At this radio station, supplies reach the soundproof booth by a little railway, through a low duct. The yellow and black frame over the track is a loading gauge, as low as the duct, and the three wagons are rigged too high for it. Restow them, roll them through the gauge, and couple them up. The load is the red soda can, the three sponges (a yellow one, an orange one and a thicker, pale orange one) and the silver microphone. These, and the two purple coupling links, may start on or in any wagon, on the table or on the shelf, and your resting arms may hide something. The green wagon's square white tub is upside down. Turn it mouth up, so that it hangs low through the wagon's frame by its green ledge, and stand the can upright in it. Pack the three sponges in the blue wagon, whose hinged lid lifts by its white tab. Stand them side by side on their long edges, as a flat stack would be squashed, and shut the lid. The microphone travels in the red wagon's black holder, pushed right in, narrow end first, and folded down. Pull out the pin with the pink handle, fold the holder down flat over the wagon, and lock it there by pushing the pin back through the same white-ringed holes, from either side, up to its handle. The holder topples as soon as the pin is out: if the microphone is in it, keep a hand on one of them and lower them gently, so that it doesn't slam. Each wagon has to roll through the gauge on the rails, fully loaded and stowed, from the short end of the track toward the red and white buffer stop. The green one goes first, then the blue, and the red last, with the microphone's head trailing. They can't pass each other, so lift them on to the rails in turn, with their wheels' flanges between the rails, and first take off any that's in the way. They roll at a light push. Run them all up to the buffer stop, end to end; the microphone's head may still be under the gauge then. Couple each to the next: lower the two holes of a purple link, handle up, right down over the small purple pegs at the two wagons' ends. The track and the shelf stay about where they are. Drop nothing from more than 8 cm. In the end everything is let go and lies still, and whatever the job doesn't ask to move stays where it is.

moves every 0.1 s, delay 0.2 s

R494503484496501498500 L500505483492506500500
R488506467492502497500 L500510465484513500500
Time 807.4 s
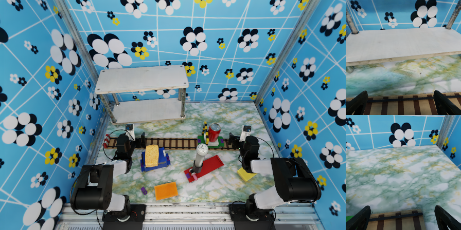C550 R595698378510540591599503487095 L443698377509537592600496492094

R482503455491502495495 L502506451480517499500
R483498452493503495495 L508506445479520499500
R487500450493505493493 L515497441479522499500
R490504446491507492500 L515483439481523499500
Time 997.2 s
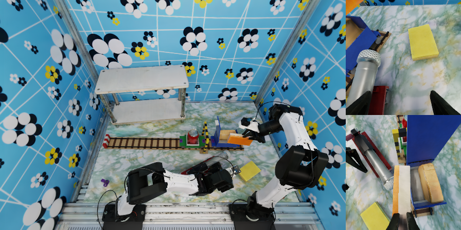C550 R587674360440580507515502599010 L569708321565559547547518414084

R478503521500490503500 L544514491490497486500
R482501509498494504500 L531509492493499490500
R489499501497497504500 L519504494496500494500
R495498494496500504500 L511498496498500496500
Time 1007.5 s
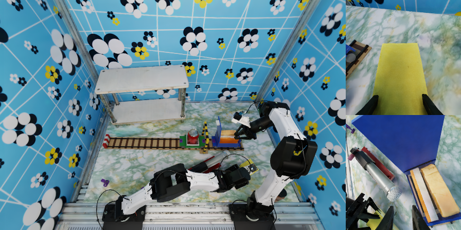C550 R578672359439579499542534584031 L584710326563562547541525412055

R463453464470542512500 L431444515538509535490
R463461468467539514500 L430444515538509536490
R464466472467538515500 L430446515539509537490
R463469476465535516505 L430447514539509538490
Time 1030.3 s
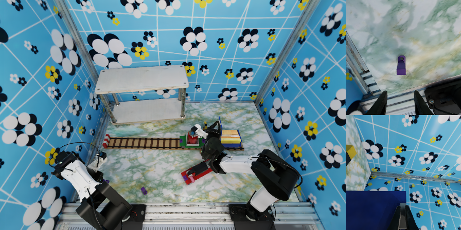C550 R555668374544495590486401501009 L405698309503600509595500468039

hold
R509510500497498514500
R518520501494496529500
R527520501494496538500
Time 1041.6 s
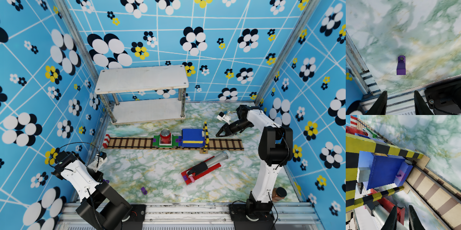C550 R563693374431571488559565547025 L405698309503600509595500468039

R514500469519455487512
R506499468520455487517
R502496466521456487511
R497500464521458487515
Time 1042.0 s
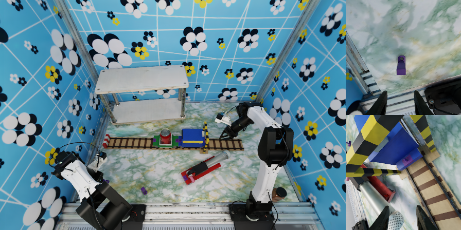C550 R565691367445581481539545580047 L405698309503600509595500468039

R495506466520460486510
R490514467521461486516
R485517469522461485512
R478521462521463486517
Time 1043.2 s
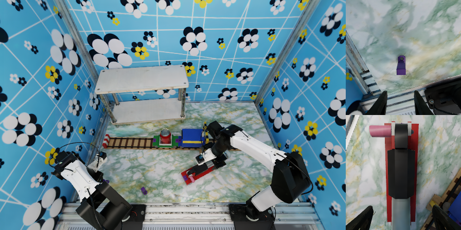C550 R543696332476596490456498590088 L405698309503600509595500468039

R512508500499500494500
R510507499499500495500
R508506499499500496500
R505505497498500497500
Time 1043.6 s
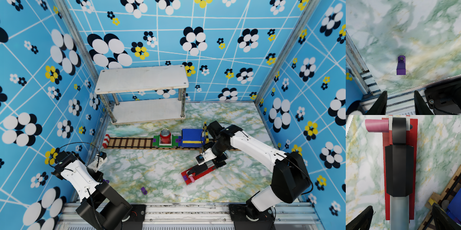C550 R545697333478597491456498590088 L405698309503600509595500468039

R503503498
R501502498
R500502498
R500502499
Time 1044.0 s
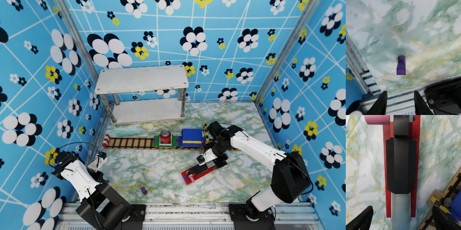C550 R546698333480598491456499590088 L405698309503600509595500468039

hold
hold
hold
hold
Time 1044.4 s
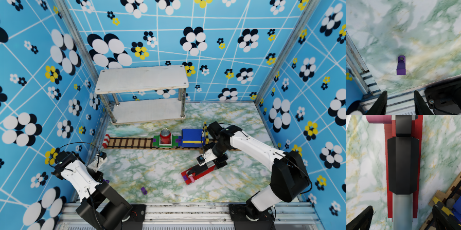C550 R546699332481598490456501590088 L405698309503600509595500468039

R493510505503500502500
R486521509505501504500
R485532504504501503500
R486537500502501502500
R488530497501500501500
R490522498501500501500
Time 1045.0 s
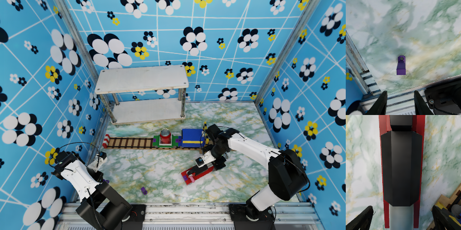C550 R545707331481598490455501589088 L405698309503600509595500468039

R491511501
R493505502
R494502503
R495502501
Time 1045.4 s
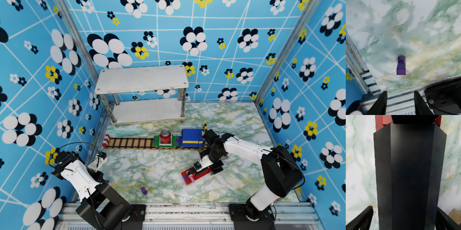C550 R544712330482598489455501589088 L405698309503600509595500468039

R496502500
R496502500
R496501500
R497500501
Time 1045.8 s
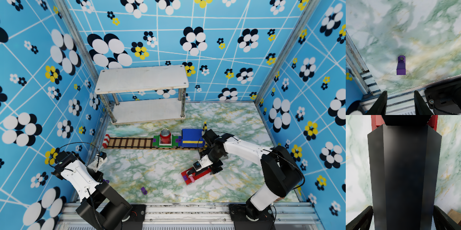C550 R543713331481598490455500589088 L405698309503600509595500468039

hold
hold
R500500500499500500468
R500500499499500500468
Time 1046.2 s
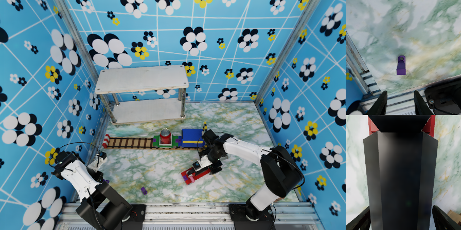C550 R543713331480598491455500590088 L405698309503600509595500468039

R500500499499500500484
R499500500500500500490
R499500500500500500490
R500500500500500500490
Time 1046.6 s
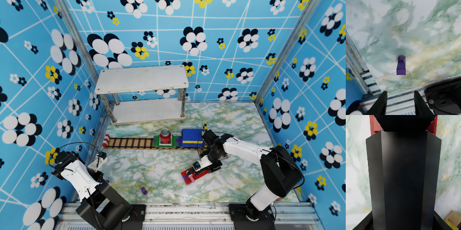C550 R543713331481598490456500590068 L405698309503600509595500468039

R502486497499497500490
R505472493498494499490
R524467498499496500490
R540464507503498502490
R559470515505503503490
R568477517505506502490
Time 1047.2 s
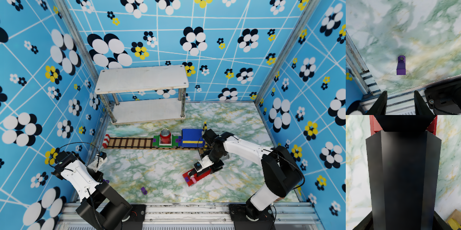C550 R548709330483598486455505589068 L405698309503600509595500468039

R570486517502508501490
R569492518501509500490
R563493527500513500490
R558494537500516500490
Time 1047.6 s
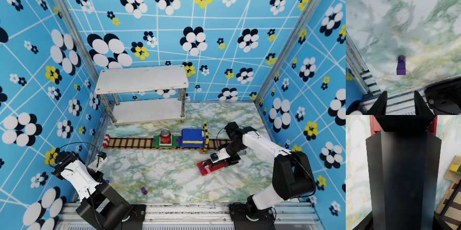C550 R571706338480598492470501596068 L405698309503600509595500468039

R543492552501517501490
R532491559503517500490
R514490555503514500490
R500490547502513501490
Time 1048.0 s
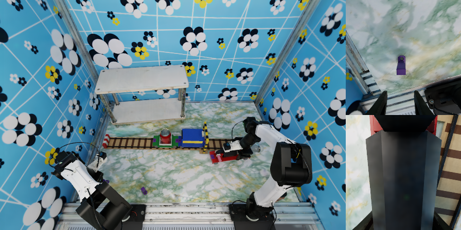C550 R588708354479598495491503600068 L405698309503600509595500468039

R489489540502510501490
R481488538502506501490
R483487525502503501490
R490485513502502501490
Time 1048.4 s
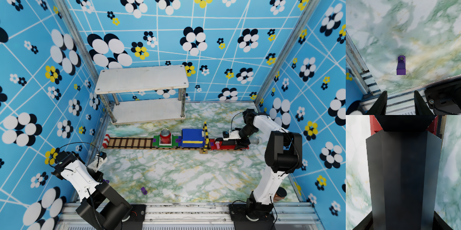C550 R586709368480598498500502600068 L405698309503600509595500468039

R498485503502502501490
R500485502502502501490
R500485503502502501490
R501485503
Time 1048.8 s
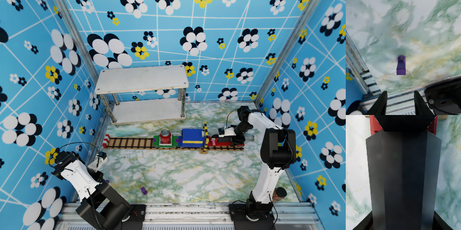C550 R583709371480598498501503600068 L405698309503600509595500468039

R501485503503501501490
R501487503503500501490
R500490502
R500491501
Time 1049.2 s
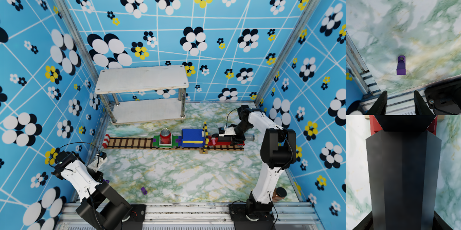C550 R583708371480598498502503600068 L405698309503600509595500468039

R499491502503500501490
R499493502
R499497501
R499500501
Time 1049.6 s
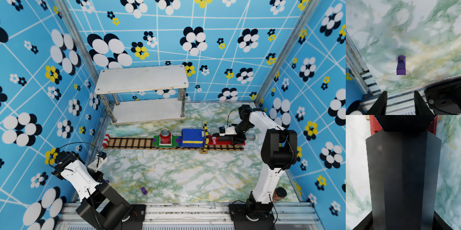C550 R583706371479598499502501600068 L405698309503600509595500468039

hold
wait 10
R500507501501500500490
R500512502502501500490
R500515501
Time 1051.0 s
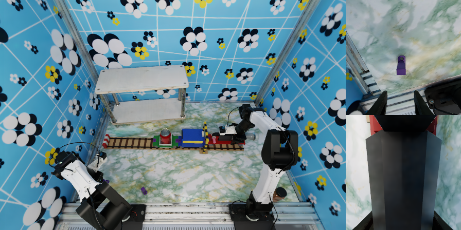C550 R583705372479598500502500600068 L405698309503600509595500468039

R500517498
R500515496
R500515495498501500490
R500513494
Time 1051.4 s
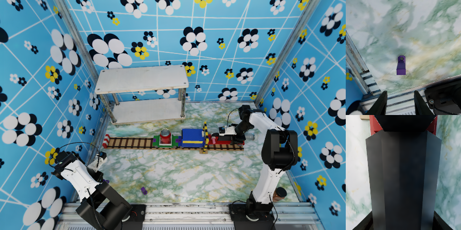C550 R583708373479598503502498600068 L405698309503600509595500468039

R500511494
R500510494
R500510494497501500490
R500509494497501500490
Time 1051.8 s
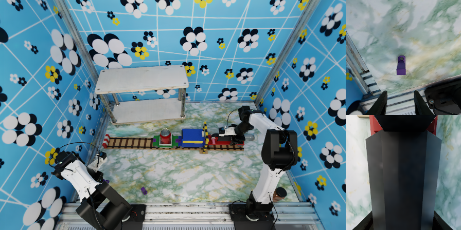C550 R583709373479598503502497600068 L405698309503600509595500468039

R500508495
R500506497
R500504498
R500503499
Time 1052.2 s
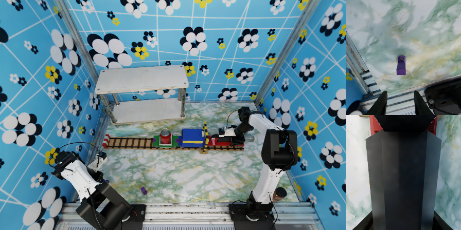C550 R583710372479598502503499600068 L405698309503600509595500468039

R500503499
R500503499
R500503499
R500503499
R501502499
R501502500
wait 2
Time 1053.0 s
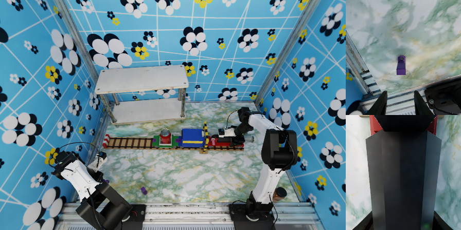C550 R583711371478598501503500600068 L405698309503600509595500468039

hold
hold
R501501501500499500518
R501501501500500500518
R501501501500500500513
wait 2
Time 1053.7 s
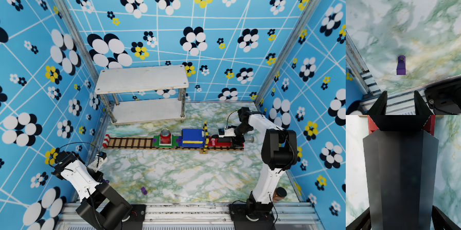C550 R583711372478598501503499600084 L405698309503600509595500468039

hold
R500499492497499500500
R499499485494498500500
R503485483492500500500
R506471483492502500500
R513453491495510500500
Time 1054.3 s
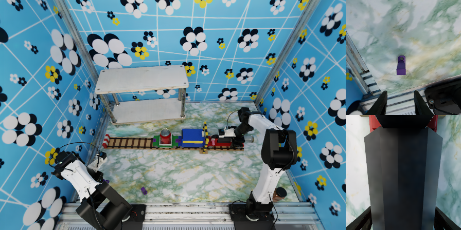C550 R583711370478598498503503600084 L405698309503600509595500468039

R518442496497516499500
R520442494496524499489
R521444490494530499489
R524450487493537500483
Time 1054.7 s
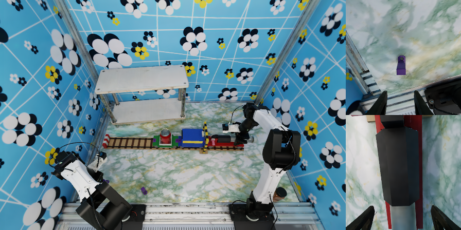C550 R589698373478598499516504599080 L405698309503600509595500468039

R528454488492541500488
R532459491493545500482
R533463494494547499488
R534473496494548499483
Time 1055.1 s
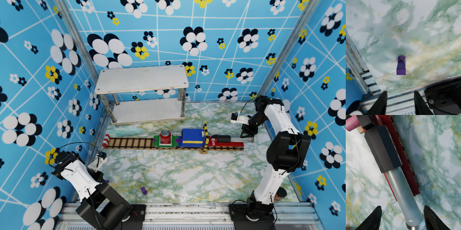C550 R598686374478597503551509585057 L405698309503600509595500468039

R535480497494549499488
R537491498495549499482
R538499500495550500488
R539510501495548500482
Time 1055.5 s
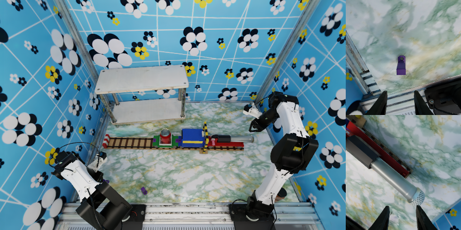C550 R609680376480598508585513552035 L405698309503600509595500468039

R539518503495547499488
R537528504496543499486
R535534507497540499492
R530541505497533499493
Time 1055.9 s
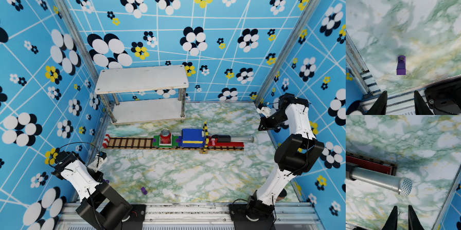C550 R621683376483598512598516508014 L405698309503600509595500468039

R527545505498528499500
R514544499497518499495
R504540496496511499500
R500524498498506498500
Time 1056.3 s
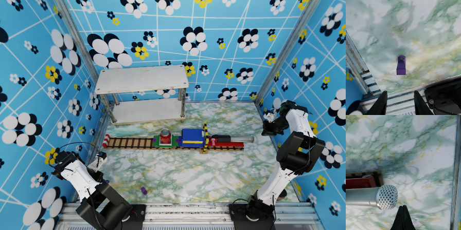C550 R629697376484598510596518478000 L405698309503600509595500468039

R502512502500503497500
R504504503501502497500
R503503502500501497500
R502503501500501497500
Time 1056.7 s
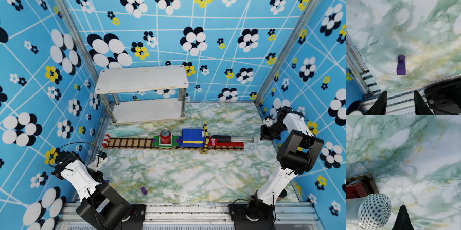C550 R629703375484598509595518474000 L405698309503600509595500468039

R502503500
R501503499
hold
hold
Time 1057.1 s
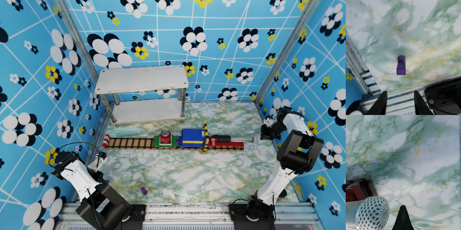C550 R630704375486599509595516472000 L405698309503600509595500468039

R499498501
R499498500
R499498500
R500498500
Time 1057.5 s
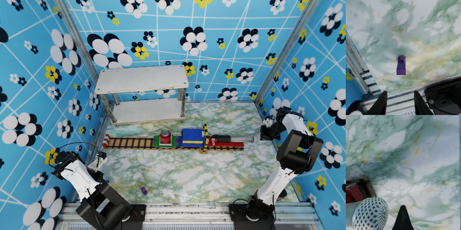C550 R629704375486599508595516473000 L405698309503600509595500468039

R500498500
R500498500
R500498500
R500498500
R500498500
R500498500
R500498501
R500498500
R500498501
R500498501
R500498501
R500498501
R491498501501499503500
R483497502501499505500
R475497503501498508500
R471497503502498509500
R464498501501498512500
R459499499501497513500
R453498501501496514500
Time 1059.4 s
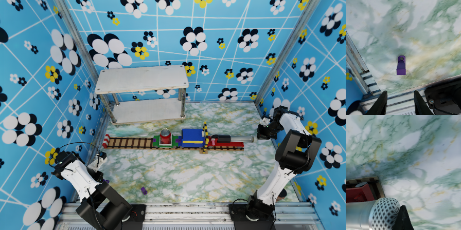C550 R623703376480598510594521475000 L405698309503600509595500468039

R447498501501496516500
R445497502501495517500
R446497502501496518500
R448496502501496517500
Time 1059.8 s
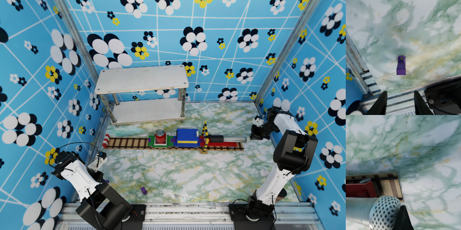C550 R610704376470595509593531480000 L405698309503600509595500468039

R449496502501497517500
R448495502502496517500
R448495503502496517500
R448494503502496517500
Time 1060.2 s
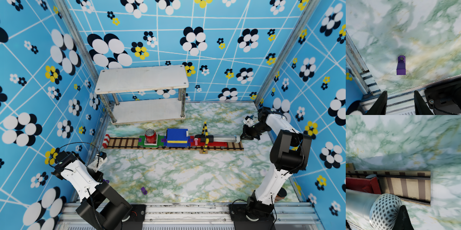C550 R596704377458590507589543484000 L405698309503600509595500468039

R448494504502496517500
R448494504502496518500
R448493504502497518500
R448493504501497518500
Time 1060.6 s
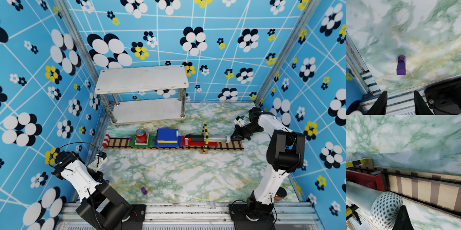C550 R581704377447585505584553489000 L405698309503600509595500468039

R449494504501496518500
R449494503501496517500
R450497501500495517500
R455499499499496516500
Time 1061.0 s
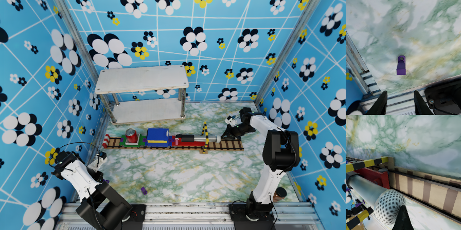C550 R567702378437577504577563494000 L405698309503600509595500468039

R461501499498496514500
R469503499497497512500
R475505499497497510500
R480507499497498509500
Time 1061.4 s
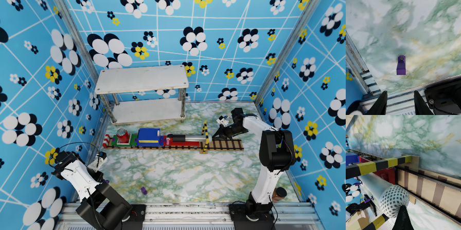C550 R556701377429571501571571498000 L405698309503600509595500468039

R483509499497498508500
R485510498496498507500
R487510498496498506500
R489510497496498505500
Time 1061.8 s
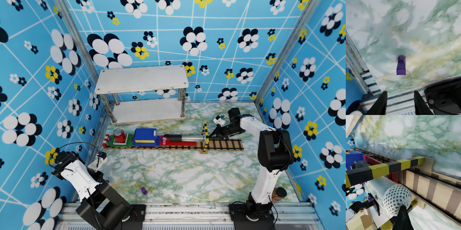C550 R552700377426568501568574499000 L405698309503600509595500468039

R492510497496499504500
R493510497496499504500
R494509497496499504500
R494509498496499504500
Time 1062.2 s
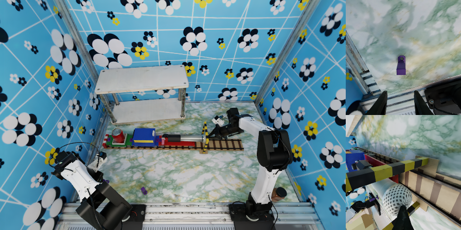C550 R551701377426567500567574499000 L405698309503600509595500468039

R494509498496499504500
R495508498497499503500
R497505498498499502500
R498501499
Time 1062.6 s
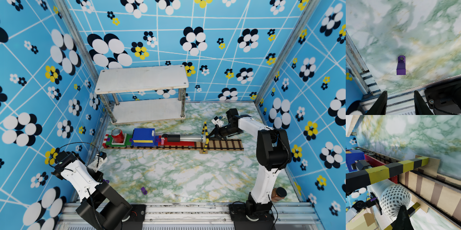C550 R550703377424565498565576497000 L405698309503600509595500468039

hold
hold
hold
hold
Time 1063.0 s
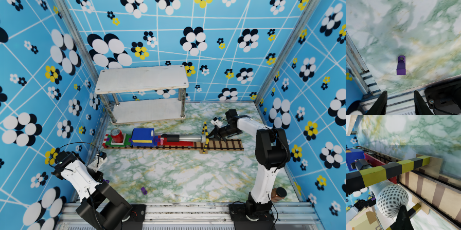C550 R549703376423564497564577497000 L405698309503600509595500468039

hold
L495511505502499502500
L490522511504499504500
L494533509503499502500
L499538507501499500500
L502533504500499499500
